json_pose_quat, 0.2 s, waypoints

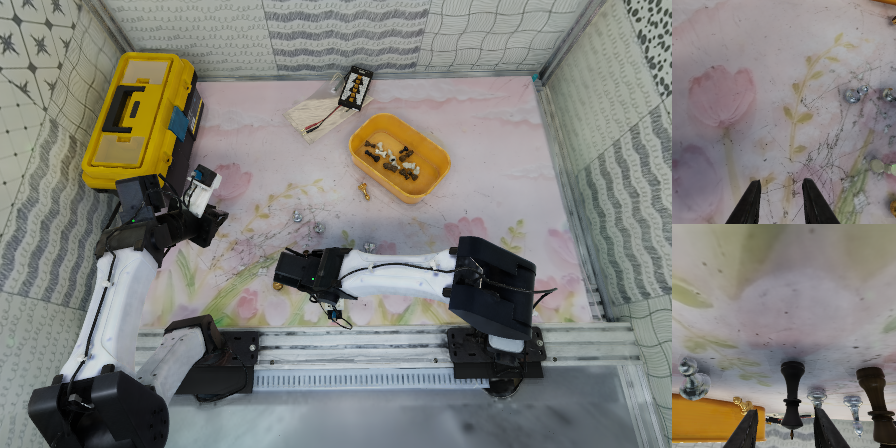R 192 37 46, 53 -4 -85, 0 100 -5, 36. L 267 285 130, 54 -32 -77, -50 -86 1, 27. Camera -36 24 838, 36 1 -93, -1 -100 -2
{"right": {"position": [0.192, 0.037, 0.046], "rotation": [0.277, -0.005, 0.961, -0.022], "gripper": 0.036}, "left": {"position": [0.267, 0.285, 0.130], "rotation": [0.092, 0.910, -0.244, 0.323], "gripper": 0.027}}

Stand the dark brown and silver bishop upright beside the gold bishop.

{"right": {"position": [0.193, 0.041, 0.064], "rotation": [0.280, 0.000, 0.960, -0.007]}, "left": {"position": [0.268, 0.285, 0.130]}}
